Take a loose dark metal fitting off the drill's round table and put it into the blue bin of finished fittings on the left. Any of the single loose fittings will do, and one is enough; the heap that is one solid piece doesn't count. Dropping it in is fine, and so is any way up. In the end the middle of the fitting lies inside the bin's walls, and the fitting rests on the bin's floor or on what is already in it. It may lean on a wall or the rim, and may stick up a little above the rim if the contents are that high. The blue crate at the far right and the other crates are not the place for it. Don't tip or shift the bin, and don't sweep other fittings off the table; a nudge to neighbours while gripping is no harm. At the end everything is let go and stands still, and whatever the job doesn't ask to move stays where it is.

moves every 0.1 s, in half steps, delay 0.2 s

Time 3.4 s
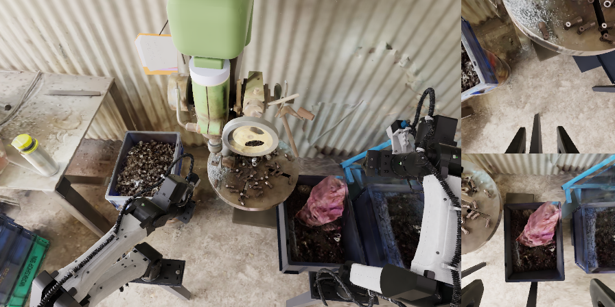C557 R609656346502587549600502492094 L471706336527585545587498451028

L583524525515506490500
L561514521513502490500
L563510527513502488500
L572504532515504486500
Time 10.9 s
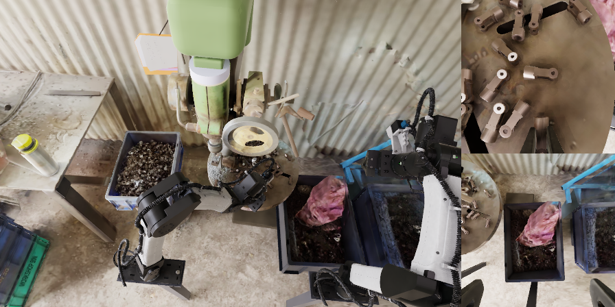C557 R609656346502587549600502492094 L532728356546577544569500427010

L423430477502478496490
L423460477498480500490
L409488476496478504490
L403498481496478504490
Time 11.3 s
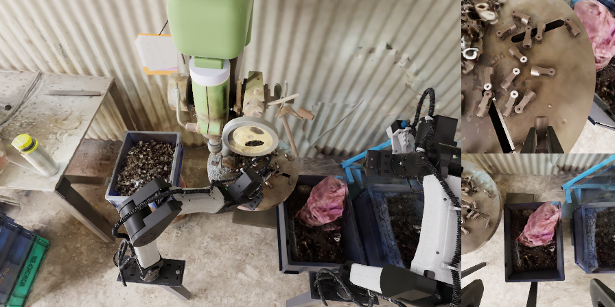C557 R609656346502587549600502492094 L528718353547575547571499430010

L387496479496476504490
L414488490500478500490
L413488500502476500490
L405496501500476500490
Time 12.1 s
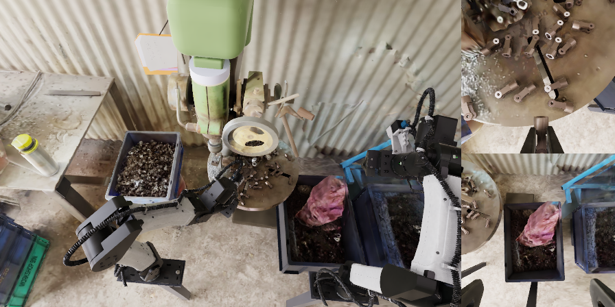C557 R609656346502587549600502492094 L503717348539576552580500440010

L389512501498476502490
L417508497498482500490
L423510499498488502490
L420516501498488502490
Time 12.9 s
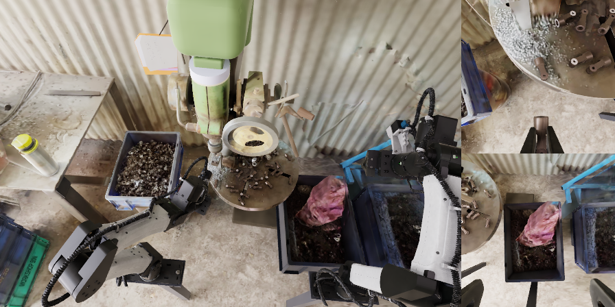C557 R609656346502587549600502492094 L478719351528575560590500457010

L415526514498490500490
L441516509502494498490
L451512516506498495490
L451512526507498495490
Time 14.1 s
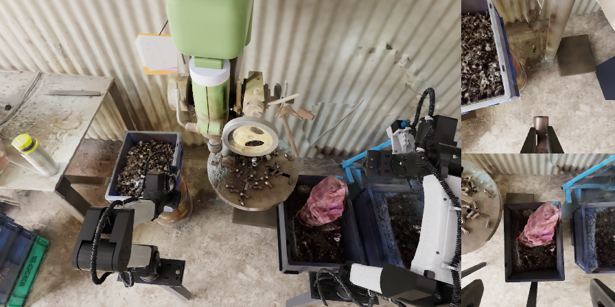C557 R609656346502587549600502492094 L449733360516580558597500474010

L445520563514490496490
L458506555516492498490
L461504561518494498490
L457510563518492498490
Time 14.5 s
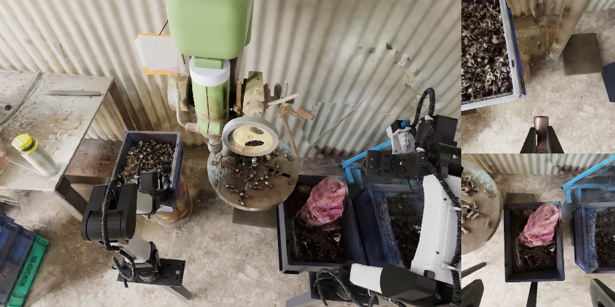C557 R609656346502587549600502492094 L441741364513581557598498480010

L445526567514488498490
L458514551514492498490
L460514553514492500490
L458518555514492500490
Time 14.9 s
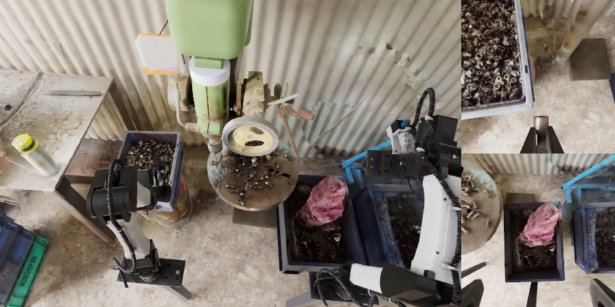C557 R609656346502587549600502492094 L435747371510580559599499485010

L447536560512488499490
L457522545512490499490
L459524543512490499490
L457526547512488499490
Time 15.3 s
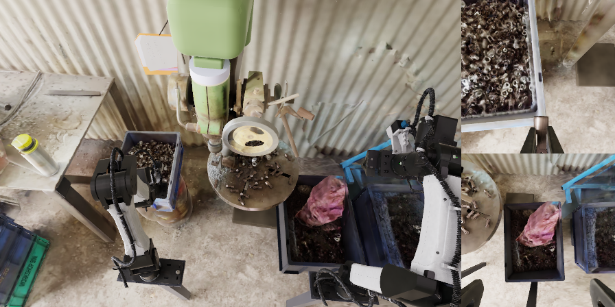C557 R609656346502587549600502492094 L429754378507579560599499490010

L448544552510486499491
L456530537508488499491
L456530535508486499491
L452534538508484499491
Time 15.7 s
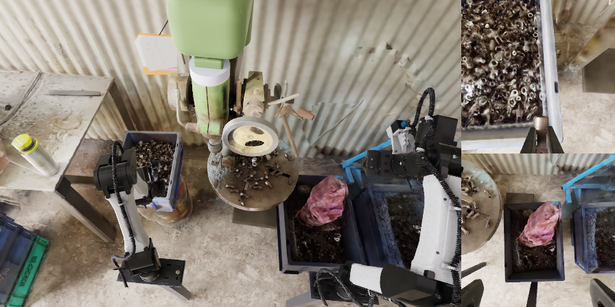C557 R609656346502587549600502492094 L423761384504578562600500494010

L445550545508480499491
L453538530506482497491
L456532523504482498491
L458526521504482500491
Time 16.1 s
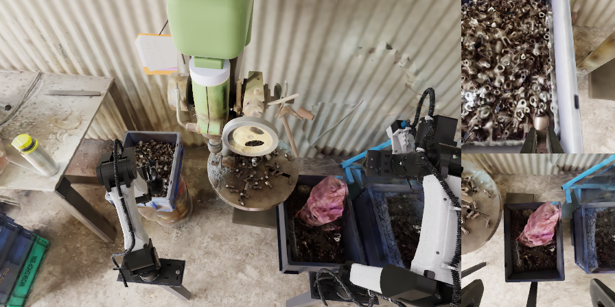C557 R609656346502587549600502492094 L418769390501577563600500498010

L456528523506482499491
L459530515504482500491
L465522508502484498491
L467514508502484498491
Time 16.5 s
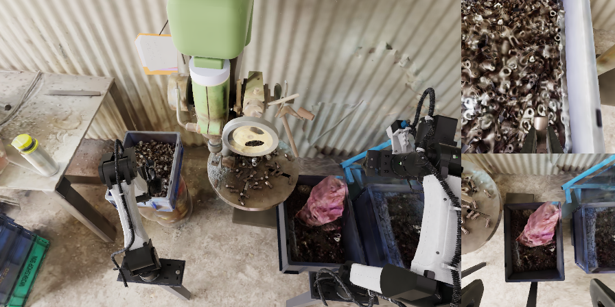C557 R609656346502587549600502492094 L414776394498577564600500502010

L469510510504486498491
L470514505502486498491
L472518501502486498491
L474516499502486498491
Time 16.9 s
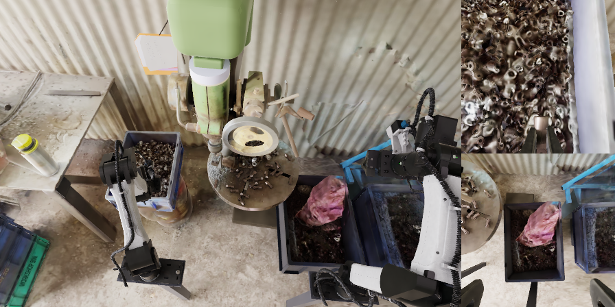C557 R609656346502587549600502492094 L412777396497576564600500504010

L472514501502486498491
L474510503502486500491
L476504503502488500491
L478502499502488500491
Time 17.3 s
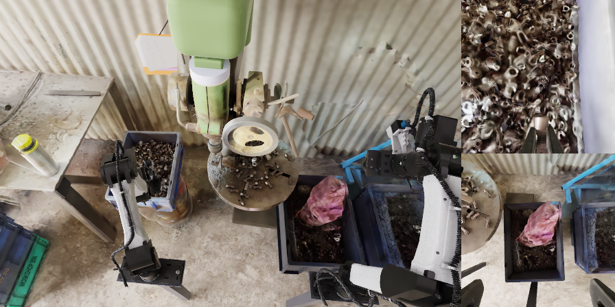C557 R609656346502587549600502492094 L411780396496577564600500506010

L481500496502490498491
L481502496502490498491
L481502496502490498491
L483500496502492498491
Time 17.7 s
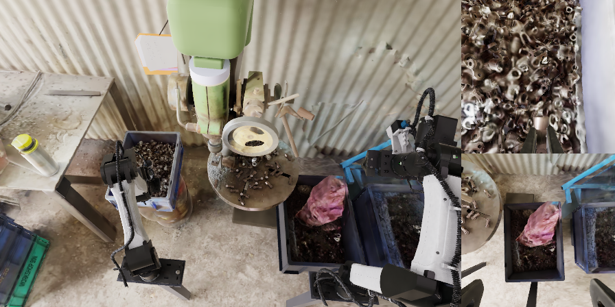C557 R609656346502587549600502492094 L410780397495577564600500507010

L490500499502494500491
L496498500
hold
hold
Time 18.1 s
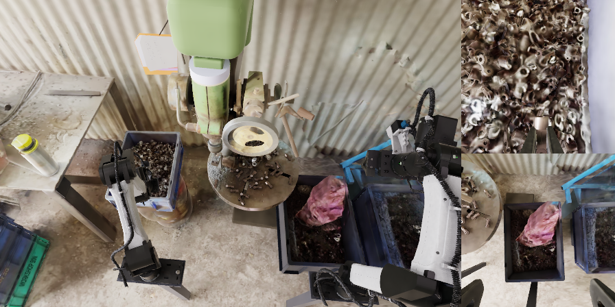C557 R609656346502587549600502492094 L408781396493576564599500511010

hold
L504502498
L504502498
L504502498
L504502498
L504502498
hold
L501496494498500500540
L501490492498500500540
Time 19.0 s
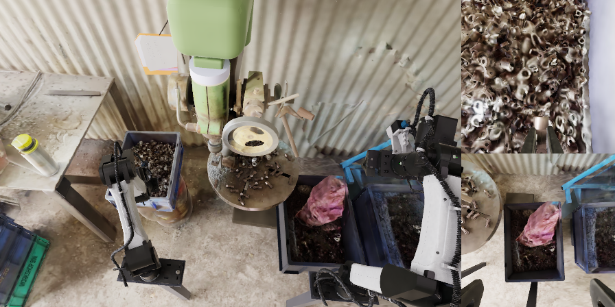C557 R609656346502587549600502492094 L407780397493576565599500512010

L504458479498500500540
L505422471500500500540
L502400480504502502539
L492388499508502503520
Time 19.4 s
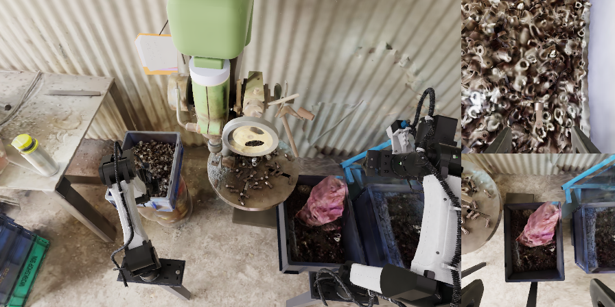C557 R609656346502587549600502492094 L409781392493578562599499512064

L491420507506502501500
L495460494
L501486490494502497500
L503490488494502497500
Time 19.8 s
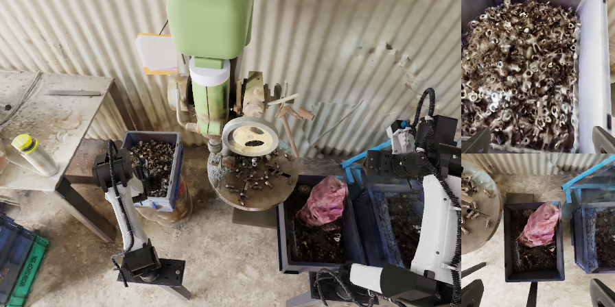C557 R609656346502587549600502492094 L408768392491574566599500512093

L501488492
L501486494
L500484498
L498482504
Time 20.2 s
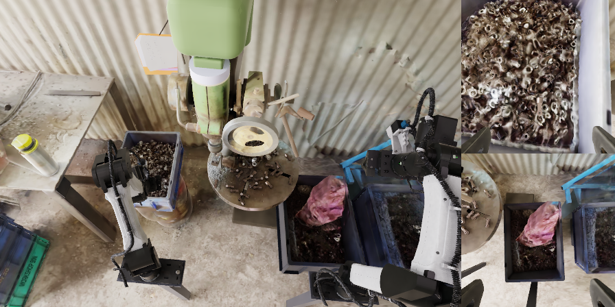C557 R609656346502587549600502492094 L409768390492577564599499513093

L500490504
L504498502
L504502500
hold
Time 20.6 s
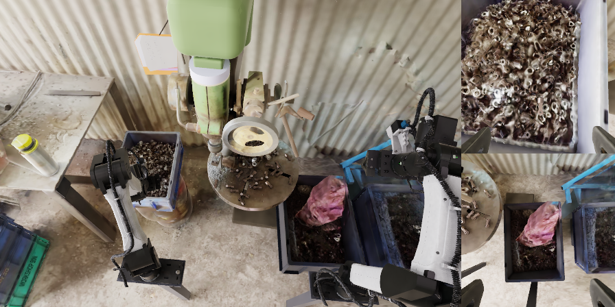C557 R609656346502587549600502492094 L408766391492576564599499513093

hold
hold
hold
hold
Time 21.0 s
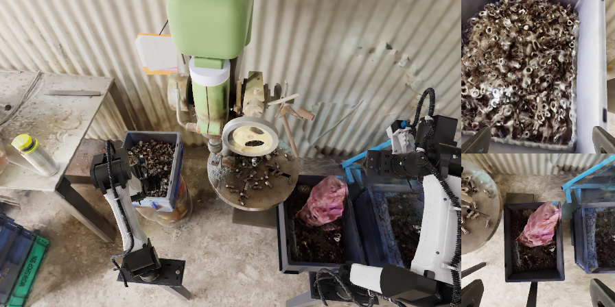C557 R609656346502587549600502492094 L408766391493577564599499512093

hold
hold
hold
hold
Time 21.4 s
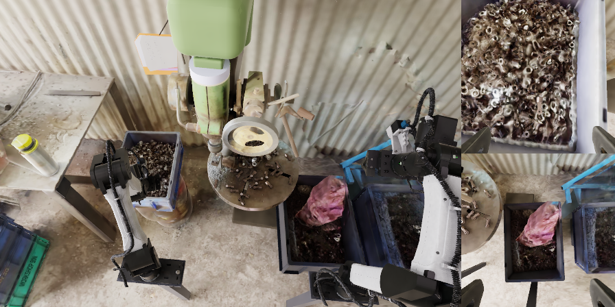C557 R609656346502587549600502492094 L408766391493577564599499512093

hold
hold
hold
hold
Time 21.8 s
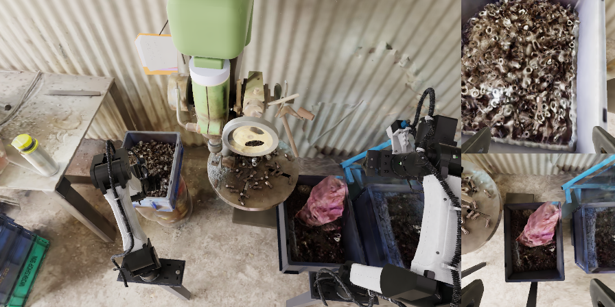C557 R609656346502587549600502492094 L408766391493577564599499512093

hold
hold
hold
hold
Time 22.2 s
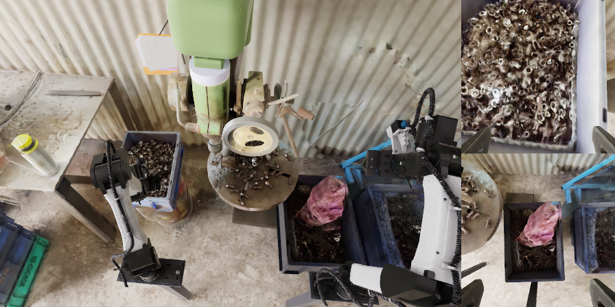C557 R609656346502587549600502492094 L408766391493577564599499512093

done
